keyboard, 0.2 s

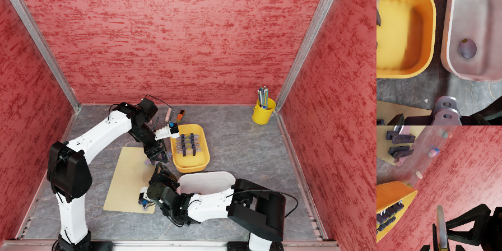R -101 735 394, -27 25 93, -60 -80 4, 18. L -90 719 441, 53 83 -18, 21 -33 -92, 58. Camera 888, 0 77 63, 100 0 0

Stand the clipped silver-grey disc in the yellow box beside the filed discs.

R> d1 f2 x1 L> x41
